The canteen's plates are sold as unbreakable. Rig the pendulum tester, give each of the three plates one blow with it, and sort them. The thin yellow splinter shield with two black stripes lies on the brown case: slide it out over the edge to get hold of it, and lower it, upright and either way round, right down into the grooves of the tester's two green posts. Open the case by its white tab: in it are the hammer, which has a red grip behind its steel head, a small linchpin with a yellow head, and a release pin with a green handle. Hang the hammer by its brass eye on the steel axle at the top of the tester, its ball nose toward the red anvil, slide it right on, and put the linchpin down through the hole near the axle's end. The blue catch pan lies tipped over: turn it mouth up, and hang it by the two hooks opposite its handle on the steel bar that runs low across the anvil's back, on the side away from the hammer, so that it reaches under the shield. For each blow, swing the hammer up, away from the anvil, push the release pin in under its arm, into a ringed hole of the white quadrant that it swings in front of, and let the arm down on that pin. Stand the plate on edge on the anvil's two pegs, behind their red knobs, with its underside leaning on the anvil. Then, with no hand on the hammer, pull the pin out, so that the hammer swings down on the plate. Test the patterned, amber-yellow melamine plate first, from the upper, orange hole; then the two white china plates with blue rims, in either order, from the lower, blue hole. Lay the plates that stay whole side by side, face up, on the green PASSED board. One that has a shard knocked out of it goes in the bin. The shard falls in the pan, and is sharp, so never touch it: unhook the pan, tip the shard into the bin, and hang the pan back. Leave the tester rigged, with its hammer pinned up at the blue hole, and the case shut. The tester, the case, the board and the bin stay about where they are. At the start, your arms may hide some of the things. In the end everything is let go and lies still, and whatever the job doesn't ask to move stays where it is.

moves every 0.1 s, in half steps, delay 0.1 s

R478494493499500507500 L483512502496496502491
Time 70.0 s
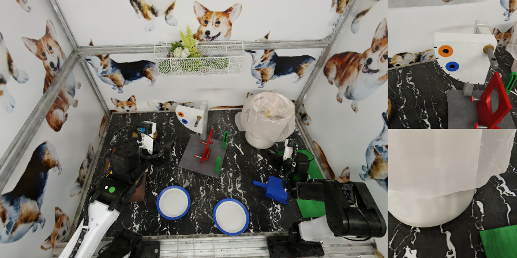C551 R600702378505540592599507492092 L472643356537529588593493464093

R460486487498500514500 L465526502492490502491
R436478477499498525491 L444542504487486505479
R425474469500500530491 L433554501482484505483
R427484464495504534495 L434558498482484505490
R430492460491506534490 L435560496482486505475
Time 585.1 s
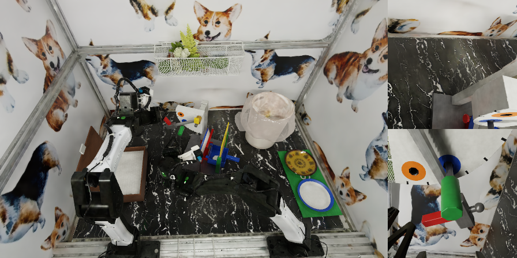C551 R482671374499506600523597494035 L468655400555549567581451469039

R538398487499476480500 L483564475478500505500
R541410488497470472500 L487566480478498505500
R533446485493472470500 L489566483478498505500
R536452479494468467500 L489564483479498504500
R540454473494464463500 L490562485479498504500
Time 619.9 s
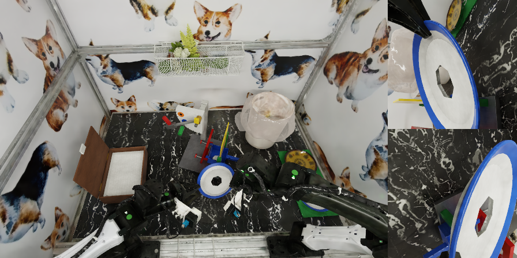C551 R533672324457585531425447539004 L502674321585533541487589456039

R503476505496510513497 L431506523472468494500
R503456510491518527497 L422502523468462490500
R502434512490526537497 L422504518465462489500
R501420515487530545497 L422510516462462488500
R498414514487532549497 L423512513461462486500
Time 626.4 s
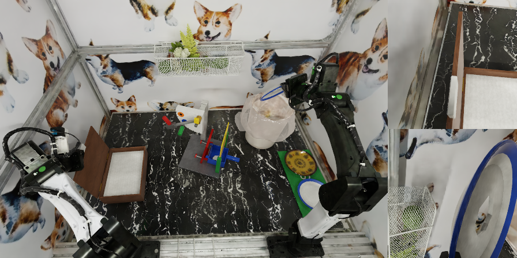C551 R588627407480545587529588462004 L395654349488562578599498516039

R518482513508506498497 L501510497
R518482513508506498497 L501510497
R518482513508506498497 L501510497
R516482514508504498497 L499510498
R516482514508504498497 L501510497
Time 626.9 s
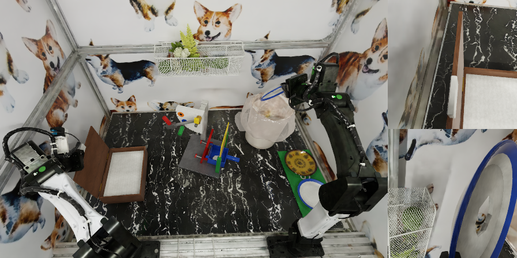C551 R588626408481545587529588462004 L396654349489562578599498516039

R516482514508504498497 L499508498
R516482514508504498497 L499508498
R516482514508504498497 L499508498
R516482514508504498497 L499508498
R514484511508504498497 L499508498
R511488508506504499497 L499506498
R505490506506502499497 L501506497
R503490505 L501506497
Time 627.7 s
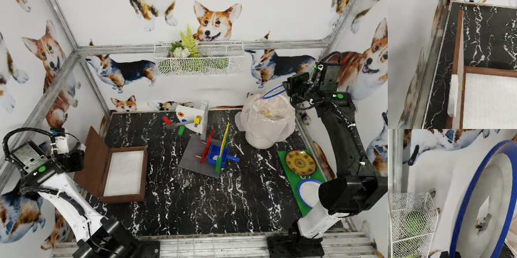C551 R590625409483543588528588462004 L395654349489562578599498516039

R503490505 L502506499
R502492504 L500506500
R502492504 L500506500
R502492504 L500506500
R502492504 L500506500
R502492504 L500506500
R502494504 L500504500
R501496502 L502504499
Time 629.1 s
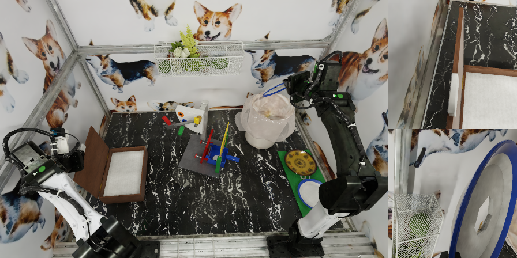C551 R590624409483541590528589465004 L395655349489563577599497516039

R502504499
R499504498
R499504498
R499504498
R496522502492500497497 L498510514
R497540506487500496497 L494520528
R494560510478502493497 L492526540
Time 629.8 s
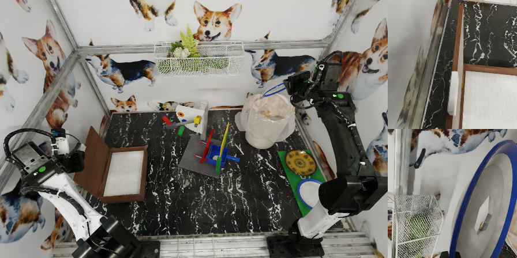C551 R591624410484541590528589464004 L395656349489563577599497516039

R493580513470502491497 L487526549
R491588514467500488497 L486520546
R485582510468498485497 L485514540506496503500
R483572507470496486497 L485510537506496503500
R484566504472496485497 L487510536505496502500
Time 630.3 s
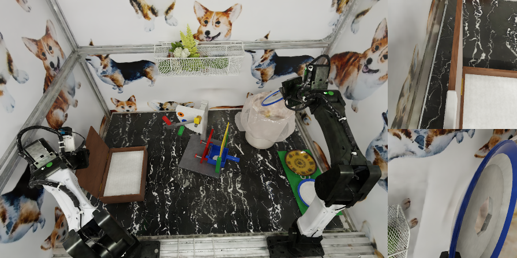C551 R591639414488557582531580449004 L395663356490564576599497515039

R486564503473496487497 L488504529505496502500
R486564503473498487497 L490500519
R486562503474496489497 L493494513
R485560501476496488497 L494492510
R487556500478496489497 L496494509
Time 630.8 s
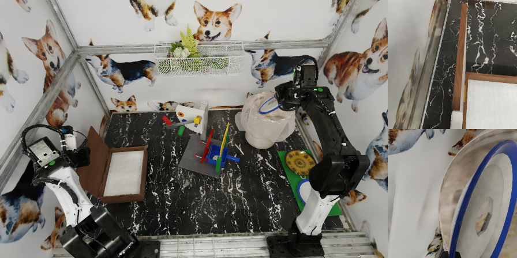C551 R590650416492567573535571439004 L394664358489563577599497516039

R486552498478496489497 L497494508
R487536496484496490497 L497496508
R487530496485496492497 L497496508
R488528495485496492497 L497496508
R487528496485496492497 L497496508
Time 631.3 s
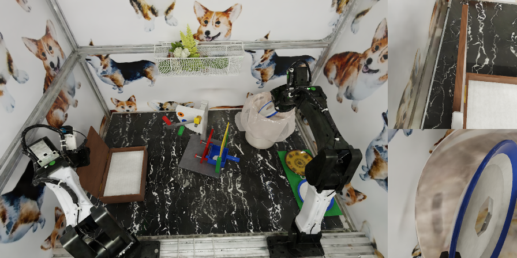C551 R590656418494573568537565434004 L394664358489563577599497516039

R487528496486496494497 L497496508
R486530491486496494497 L499496507
R487528493486496494497 L499498507
R487528493486496494497
R486526494486496494497
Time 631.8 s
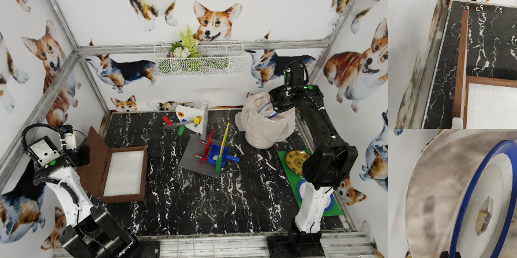C551 R589659419496575566538562432004 L393663359489562577599497517039

R486524491487496493497
R487518489488494495497
R489514488491494496497
R490512489491496496497
R488512490492496497497
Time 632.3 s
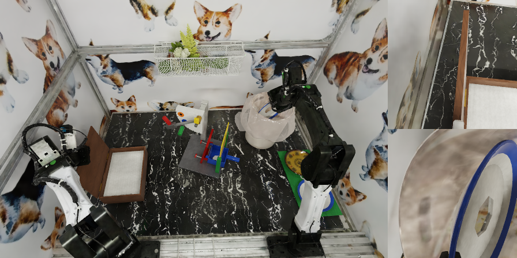C551 R589660419496577564539560430004 L393663359489562577599497517039

R490512489492496497497
R490512489492496497497
R488512490492496497497
R488512490492496497497
R488512490492496497497
R490512489492496497497
R490512489492496497497
R491512491494496497497
R490510494494496497497
R490510494494496497497
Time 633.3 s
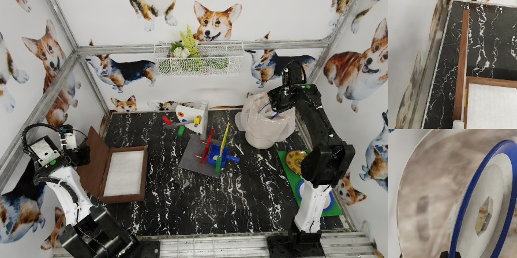C551 R589661418496577564539560430004 L393664359489562577599497517039

R492510493494496497497
R492510493494496497497
R492510493494496497497
R492510493495498498497
R492510493495498498497
R492510493495498498497
R492510493495498498497
R492510493495498498497
R493510495495498498496
R497508495
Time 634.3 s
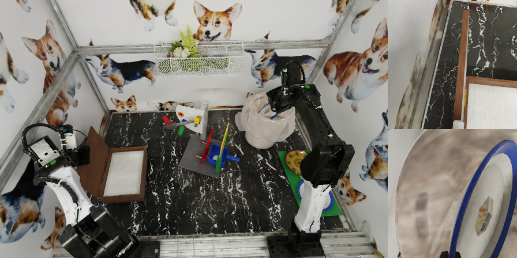C551 R588661418496578562540559430004 L393664359489562577599497517039

R501506497
hold
hold
hold
hold
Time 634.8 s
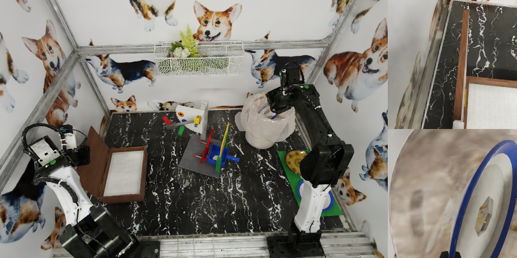C551 R588662417496579561541557429004 L393664359489562577599497517039

hold
hold
hold
R501504502 L513498500499502507488
R499510503497500499497 L525496501499502516488
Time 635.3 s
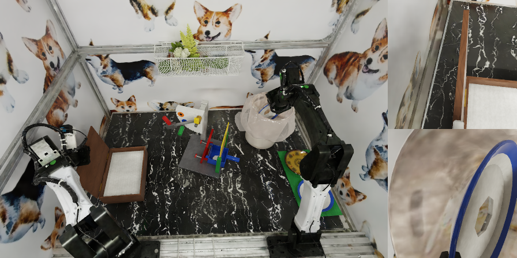C551 R588662418496579561541557429004 L393664360489563577599497517034

R498514505496500497497 L543498500498504526493
R498518505494500497497 L552500496499502532500
R497520504494500497497 L558506495498502539500
R495518503494500497497 L558512495496502545500
R496512500 L555518496495502547500
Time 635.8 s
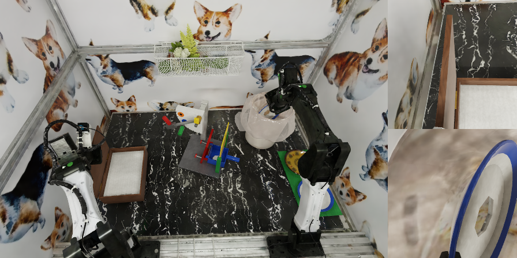C551 R588665419498581559542554427004 L407664361482560578598516510028

R496506500 L550522497495500550500
L546526497495498550500
L541530497495496552500
L536532495495494552500
L531534495498492553500
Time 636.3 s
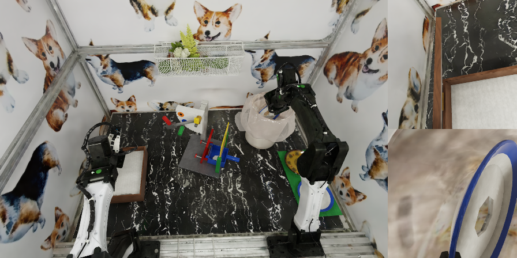C551 R588666419498581558542553427004 L422670363472557577590543501028

L527536495498492553500
L524536494498492553500
L520538494498490553500
L517544498498490553500
L514552497496490554500
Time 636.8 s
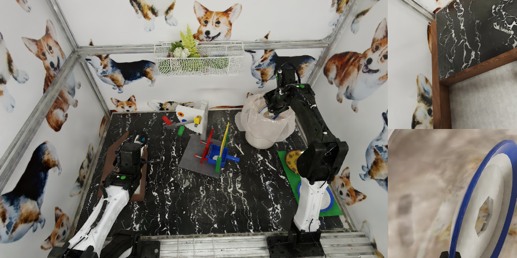C551 R587666419498581558542553427004 L434680363459550577573568494028

L512550496498490553500
L510542497499490550500
L509536495502490546500
L509534495502490544500
L511534494502492544500
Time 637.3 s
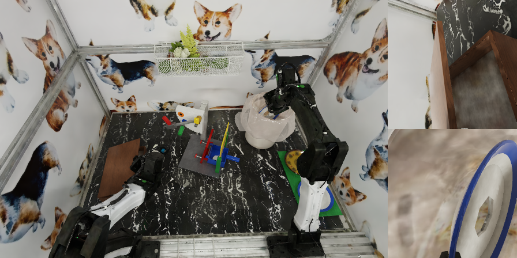C551 R587666419498581558542553427004 L441692364448540575549586488028

L506528495503492537500
L499520494505492531500
L495514494508490528500
L496514493507492526500
L493508490506492520500
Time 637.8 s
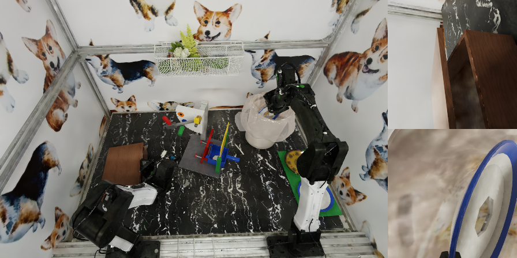C551 R587666419498581558542553427004 L444700365441530575531594487028

L492506488505492518500
L490504489506492515500
L490510489504494516500
L489510488502494512500
L488508486502494512500
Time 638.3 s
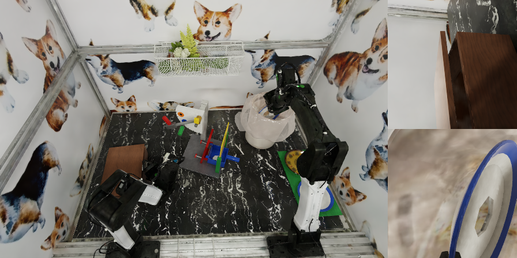C551 R587666419498581558542553427004 L445702365438524575524596488028

L488510486501494515500
L488514486501494515500
L488512486500494513500
L486502487500494509500
L486496487501494506500
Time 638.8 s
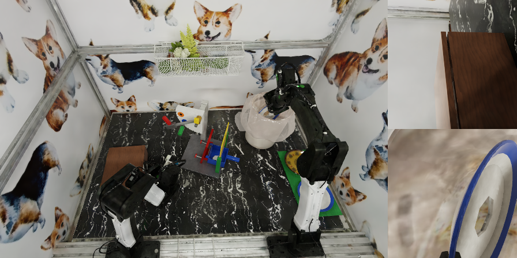C551 R587666419498581558542553427004 L445705365437521575519598489028

L485498485501494506500
L485498485500494504500
L485498485500494504500
L485498485500494504500
L485498485500494504500
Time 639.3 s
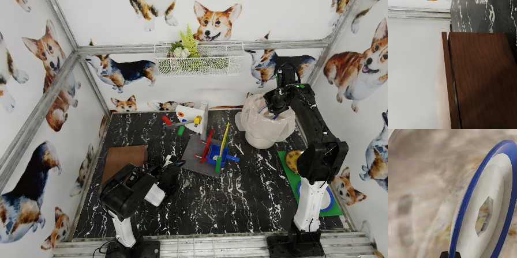C551 R587666419498581558542553427004 L445704365437520575518598489028

L485498485500494504500
L485498485500494504500
L485500485500494504500
L486500487500494504500
L487500489500494504500
L492498493
L492500493
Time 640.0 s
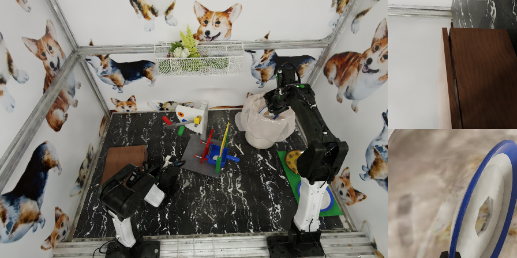C551 R587666419498581558542553427004 L445704365436520574518598489028

L492500493
L492500493
L492500493
L492500493
L492500493
L492500493
L492500493
L492500493
L495502494
L495502496
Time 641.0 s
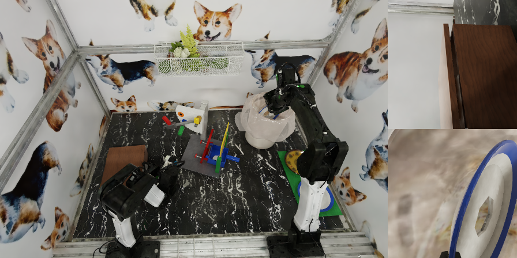C551 R587666419498581558542553427004 L444704364435519573517598490028

hold
hold
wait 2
R500500500500500500522 L500510500
R500500500500500500522 L500516500
R500500500500500500517 L511518499
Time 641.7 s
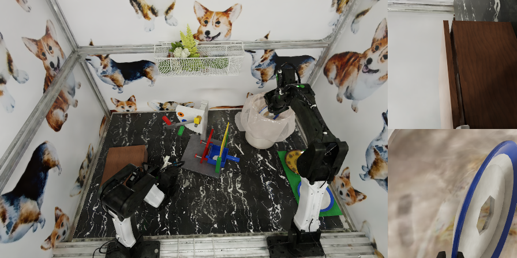C551 R587666419498581558542553427024 L444704363434518573516598490028

L519516497
L529506496
L538504496
L546496494
L554488490
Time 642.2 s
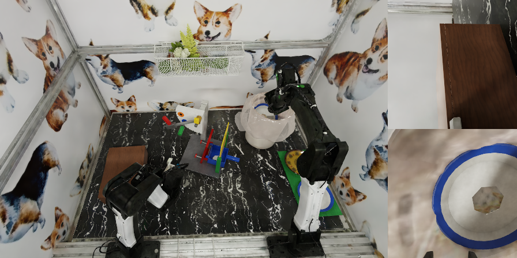C551 R587666419498581558542553427025 L449706362434518573515598490028

L556482487500504491500
L557482484499506485500
R502486495504500503500 L550494483499512476500
R504470491509500504500 L546502485499516467500
R505448484518500509500 L545510488498520458500
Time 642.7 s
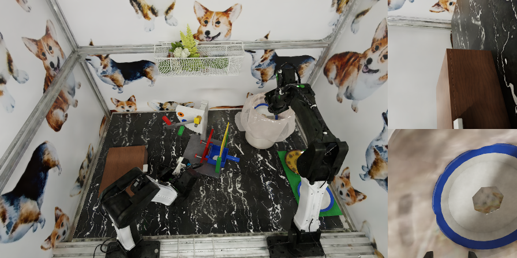C551 R587665419498581559542554427025 L461702361441521578524597493028

R508426476524498512500 L554512492497526452500
R506402472531498516500 L559514492497528450500
R510388477536498517500 L562516493497530450500
R508418485527498513500 L551514498497522459500
R493440479525488509500 L555512498498524456500
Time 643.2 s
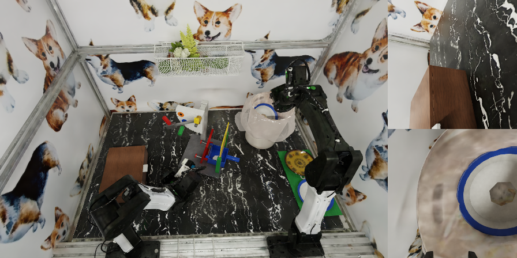C551 R589650414494570571539567437025 L469702359458532585545588490028

R480456470522478504500 L563508499497524452500
R465474455521466498500 L570504495498528445500
R458470450525456492500 L575502497499530442500
R452474446529450487505 L576502494498530440500
R446480449531446486505 L579502492496532441500
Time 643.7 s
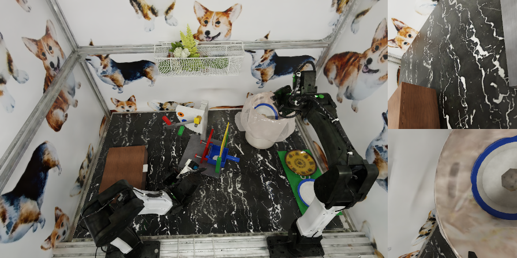C551 R584646406483563576548573451027 L478703358478539589565574483028

R446492449532446483500 L584496492495532439500
R446496449532446483500 L586494492497532438500
R446500449534444482500 L585490490497532438500
R445500450536444483500 L586490487495534437500
R446506452538444482505 L587486486495534437500
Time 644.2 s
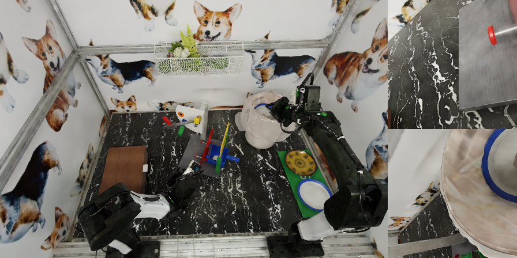C551 R577650395467555577565572476029 L489704357504543590581552472028

R446510453540444481505 L590480487495534437500
R447516455540444481505 L589478485495534437500
R451520458543446482500 L591480484493534438500
R454528459543446482500 L589484481491536439500
R457534461544446484500 L586486480488536443500
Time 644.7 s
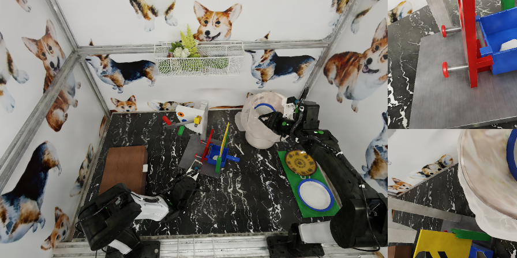C551 R570658386451547573574566508036 L501701355530538587588523459028

R463538463545446483500 L575486479490532451500
R468542465545446483500 L565482482491528457500
R471548466548448484500 L548486484493522470500
R475550465550448483500 L534490487496518479500
R476558467548448484500 L526494489495514487500
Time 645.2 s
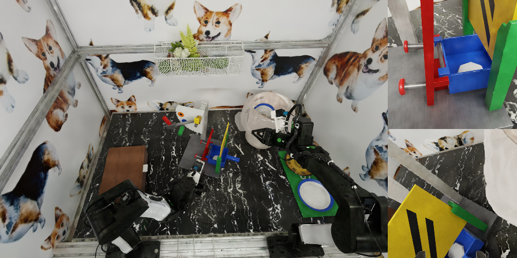C551 R564671380435539565574554541036 L509699354546533582586504450028

R478564471548448484500 L521498489495512491500
R481566472545450486500 L520500490496512493500
R483564471543454487500 L518500491497510495500
R483554473541456488500 L516500492497510495500
R486552473540458490500 L516502492495510496500
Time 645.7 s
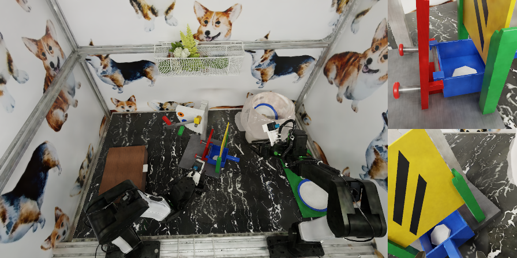C551 R562685377423534555564537567036 L509699353548532582586502449028

R487550475537460492500 L516502492495510496500
R489554474535462493500 L516504492495510496500
R489550474531464495500 L516504492495510496500
R489550474530466498500 L516504492495510496500
R491548473529468499500 L516502492496510497500
